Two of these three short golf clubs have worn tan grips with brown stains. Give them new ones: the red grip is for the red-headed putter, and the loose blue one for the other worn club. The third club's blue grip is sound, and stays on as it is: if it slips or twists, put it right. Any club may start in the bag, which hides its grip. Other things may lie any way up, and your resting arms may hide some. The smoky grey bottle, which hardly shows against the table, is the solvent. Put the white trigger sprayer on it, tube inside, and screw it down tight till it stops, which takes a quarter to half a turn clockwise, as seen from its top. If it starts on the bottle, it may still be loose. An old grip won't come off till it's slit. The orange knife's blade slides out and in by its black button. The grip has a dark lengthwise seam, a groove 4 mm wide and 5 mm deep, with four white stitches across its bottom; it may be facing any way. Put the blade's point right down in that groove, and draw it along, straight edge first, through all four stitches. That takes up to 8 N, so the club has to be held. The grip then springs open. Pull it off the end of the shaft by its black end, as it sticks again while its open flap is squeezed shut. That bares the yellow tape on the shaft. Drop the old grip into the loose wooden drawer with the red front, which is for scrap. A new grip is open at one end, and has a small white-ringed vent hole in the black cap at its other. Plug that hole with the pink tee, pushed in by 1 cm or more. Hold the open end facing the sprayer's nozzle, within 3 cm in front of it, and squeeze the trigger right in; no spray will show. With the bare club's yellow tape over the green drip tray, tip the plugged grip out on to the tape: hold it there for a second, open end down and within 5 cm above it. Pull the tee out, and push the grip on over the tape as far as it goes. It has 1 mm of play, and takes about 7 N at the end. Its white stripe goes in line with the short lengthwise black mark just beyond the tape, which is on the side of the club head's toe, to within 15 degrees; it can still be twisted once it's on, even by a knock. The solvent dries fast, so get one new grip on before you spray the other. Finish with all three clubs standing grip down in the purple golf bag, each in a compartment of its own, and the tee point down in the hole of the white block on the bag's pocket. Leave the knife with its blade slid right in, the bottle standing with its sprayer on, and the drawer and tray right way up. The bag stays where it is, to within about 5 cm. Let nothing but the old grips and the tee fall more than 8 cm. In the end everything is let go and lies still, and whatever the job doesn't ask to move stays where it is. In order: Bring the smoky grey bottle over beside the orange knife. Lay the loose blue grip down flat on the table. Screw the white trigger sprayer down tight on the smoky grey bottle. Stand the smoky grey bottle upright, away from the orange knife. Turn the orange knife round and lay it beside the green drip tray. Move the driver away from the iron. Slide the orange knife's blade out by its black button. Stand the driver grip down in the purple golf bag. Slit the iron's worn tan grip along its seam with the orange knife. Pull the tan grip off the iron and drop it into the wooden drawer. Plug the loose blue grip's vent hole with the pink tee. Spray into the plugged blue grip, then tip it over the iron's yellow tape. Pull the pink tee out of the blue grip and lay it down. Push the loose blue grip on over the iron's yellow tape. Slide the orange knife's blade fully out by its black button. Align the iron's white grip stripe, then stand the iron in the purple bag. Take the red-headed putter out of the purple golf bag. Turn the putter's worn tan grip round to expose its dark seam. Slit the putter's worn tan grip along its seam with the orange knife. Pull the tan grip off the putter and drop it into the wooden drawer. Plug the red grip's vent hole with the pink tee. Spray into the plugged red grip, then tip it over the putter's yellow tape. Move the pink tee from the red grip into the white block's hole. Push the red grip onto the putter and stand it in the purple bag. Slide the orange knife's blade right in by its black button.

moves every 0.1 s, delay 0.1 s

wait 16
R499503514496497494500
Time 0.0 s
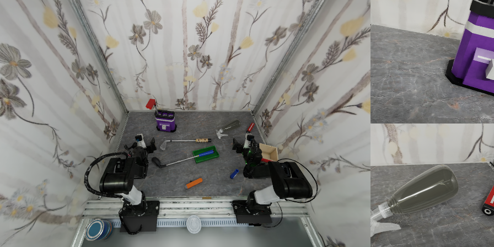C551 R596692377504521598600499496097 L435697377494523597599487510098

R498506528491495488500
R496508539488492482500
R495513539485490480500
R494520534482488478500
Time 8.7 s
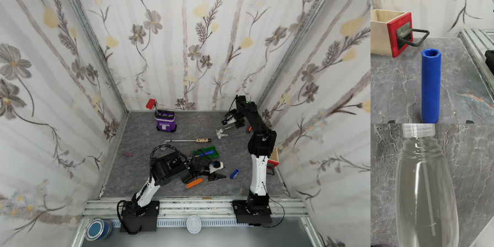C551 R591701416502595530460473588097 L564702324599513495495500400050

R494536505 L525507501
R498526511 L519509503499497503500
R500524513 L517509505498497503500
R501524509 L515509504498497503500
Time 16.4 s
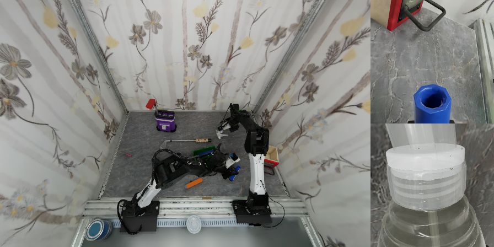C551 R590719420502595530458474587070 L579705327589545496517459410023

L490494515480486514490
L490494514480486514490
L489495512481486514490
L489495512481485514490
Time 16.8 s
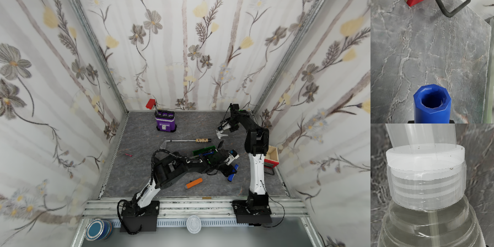C551 R590719420502595530458474587070 L577707329581558496534447422023

L488498511482485514490
L488501511482485515490
L487507510482484516490
L487512509482484517490
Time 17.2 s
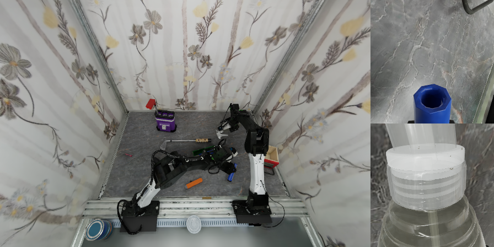C551 R590719420502595530458474587070 L576705329574567496550441437023

L485520508481483519490
L482526506481483520490
L479526504481482521490
L478523503482482521490
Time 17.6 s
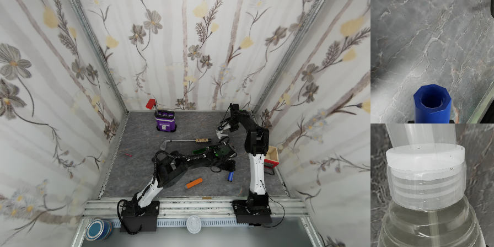C551 R590719420502595530458474587070 L573708330563578494568442455023

L478519503483482521490
L477517502484482521490
L474517500485481522490
L472517498485481523490
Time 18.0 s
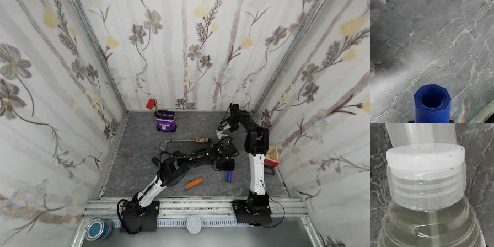C551 R590719420502595530458474587070 L570710329550586491582449474023

L470516497485481524490
L469515496486481524490
L466514494487481524490
L464514493487481524490
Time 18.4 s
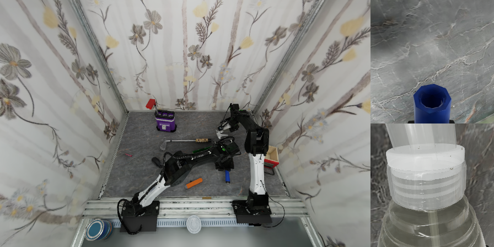C551 R590719420502595530458474587070 L565711329536593488593463494023

L470518495490485520490
L477522497493490515490
L482523498495493511490
L485522499497495508490
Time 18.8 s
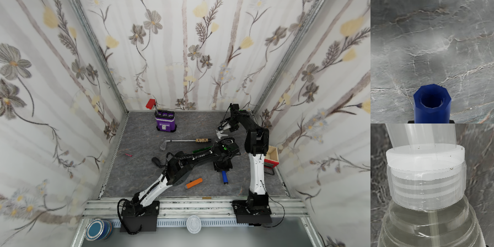C551 R590719420502595530458474587070 L561714328527595486596474506023

L487518500497496507490
L488519501497497506490
L490517502498498505490
L491520501498498505490
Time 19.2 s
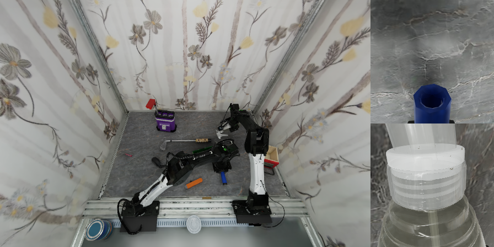C551 R590719420502595530458474587070 L560715327525596485597476507023

L490522500498498505490
L490521501498498505490
L490518501498498505490
L491514502498498505490
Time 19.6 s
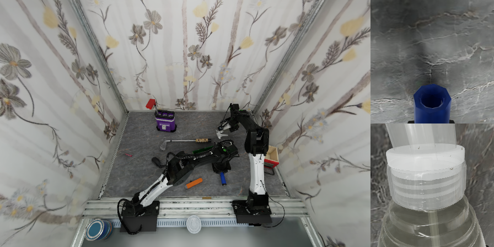C551 R590719420502595530458474587070 L559718327524596485597476508023

L491514501498498505490
L491514501498498505490
L491513502498498504490
L491512502498498504490
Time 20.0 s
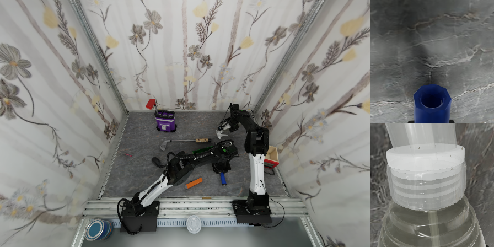C551 R590719420502595530458474587070 L559718327524596485597477508023

L491512501498498505490
L491512500498499505490
L491512501498499505490
L491512502498498504490
L492511502499498504490
L492511501499499504490
L491511501498499505490
L490511501498498505490
L491511501498498504490
L492511502498499504490
L492511502498498504490
L491511501498499504490
L492511501498499504490
L492511501498499504490
L492511501498499504490
L492511501498499504490
L492511501498499504490
L493510500498499504490
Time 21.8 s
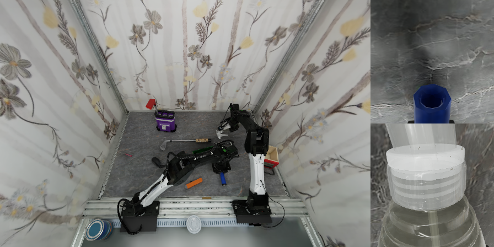C551 R590719420502595530458474587070 L559719327524596485597477508023

L494507500499499503490
L495503500
L495500500
L495500500
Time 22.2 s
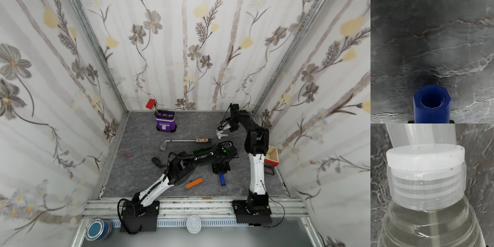C551 R590719420502595530458474587070 L559721327522596484597479508023

L495500500
L496500500
L496499500
L496499501
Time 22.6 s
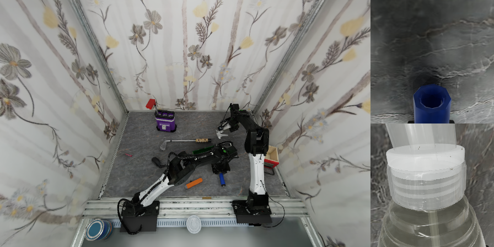C551 R590719420502595530458474587070 L558721327522596484597479508023

L497499501
L497499500
L497499500
L496499500
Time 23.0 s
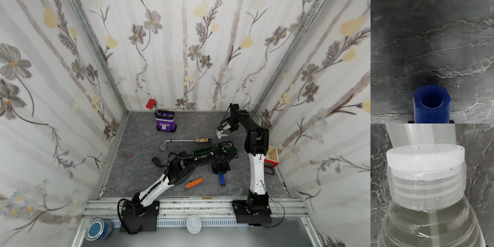C551 R590719420502595530458474587070 L558721327522596484597479508023

L497499500
L497499501
L497498501
L497498501
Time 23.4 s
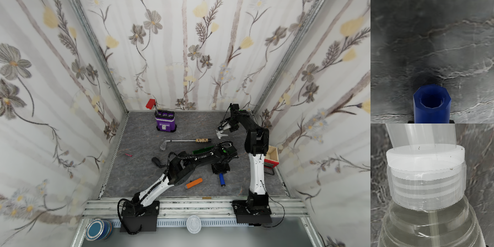C551 R590719420502595530458474587070 L558721327522596484597479508023

L497498501
L497498501
L497498501
L497498501
L498498500
L498497501
L499497501
R494487497500500502490 L498498501500500500528
R489473494500500504490 L498498501500499500528
R480469490501500508490 L498498501500499500524
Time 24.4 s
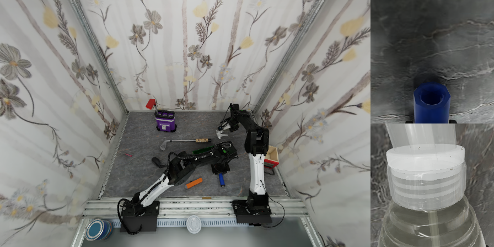C551 R589719419502596529458474587070 L558722327521596484598480508049

R471466486502501511490 L499497501
R466468484503501513490 L497482503
R465473483503501513490 L494467505
R469479484502501513490 L492455506
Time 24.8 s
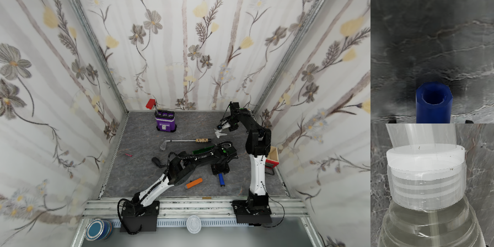C551 R582711415495595530460471587070 L556722326519597483598482509049

R472482485502501513490 L492442507502498498500
R473481486502501513490 L490435505504497497500
R472480486503501512490 L487436502505496497500
R468477484503501514490 L490452501504497498500
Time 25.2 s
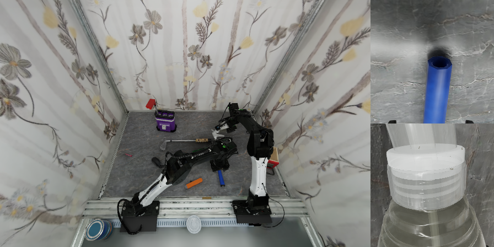C551 R576709410486595529464468588070 L554708328520597485598482512049

R465476480503501515490 L494469502503498498500
R463475477502501517490 L498483502
R463475475502501517490 L499488502
R463475474501501518490 L500488502
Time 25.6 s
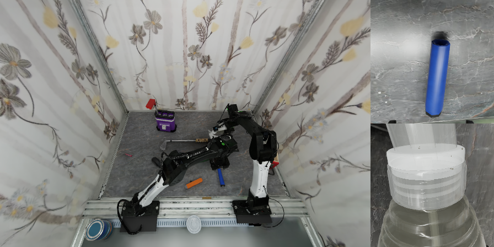C551 R567704403476593529468464588070 L552703328520597487597482513049

R464477472500501518490 L500488502
R467479474500500517490 L494475501503496498500
R471481476500500515490 L487461500505493497500
R474482479500500514490 L481450499506491497500
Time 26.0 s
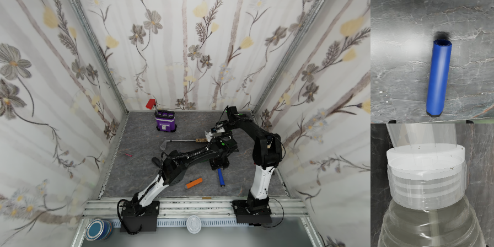C551 R559700394465589528472462588070 L551702328520597488597482515049

R475483478500500514490 L477444497507490496500
R475484477499500514490 L476446497507490496500
R476484476499500514490 L474454496506489498500
R476484476499499514490 L472458495505489499480
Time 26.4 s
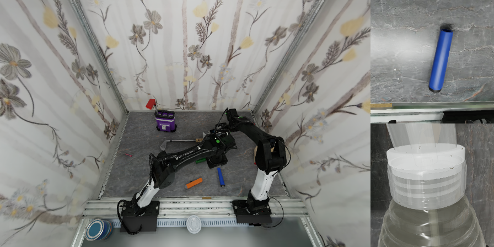C551 R554697387457586526476461589070 L544686327525597496595477523049

R477485474499499514490 L470460494505489499480
R478485475499499513490 L469461493506489498489
R478485474498499513490 L468461492506489497500
R478485474498499514490 L467461492506488497500
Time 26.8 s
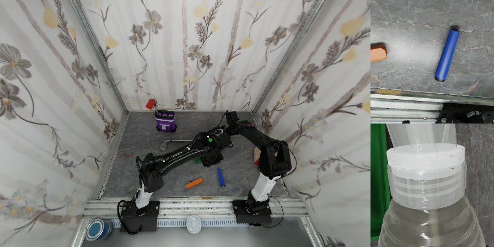C551 R549695380450583524478461590070 L536675325526597503591474532030

R479486473498499514490 L467463492506488497500
R478486468497498515490 L471469493506490498500
R477486464496498516490 L474475494505491498500
R476485460495497516490 L478481495504492498500
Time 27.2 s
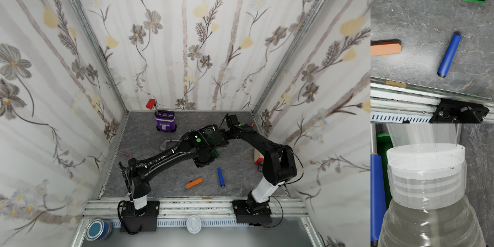C551 R545693371442579521481462591070 L527665323528595511587470540030

R476486459495497517490 L481485496503493498500
R477487461494497517490 L484486497503495498500
R478490462494497517490 L487486497503496498500
R479492466493497517490 L490488497503497498500
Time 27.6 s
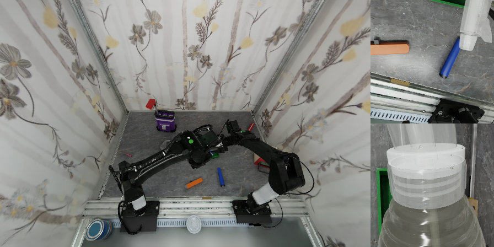C551 R540692359433573515483465592070 L522662321528595514584469545030

R480494467493496517490 L491489497503498499500
R480495471493496517490 L493491498503498499500
R481495472493495516490 L494492499502499499500
R481496474493495516490 L496493499
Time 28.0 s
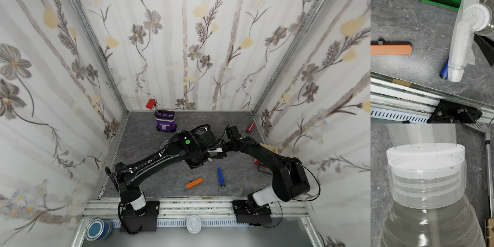C551 R536693350425566508484471594070 L520661321528595516583468546030

R481496474493495516490 L497493499
R482496475492495516490 L498493498
R483496476492494516490 L498493499
R484495477492494516490 L498493499
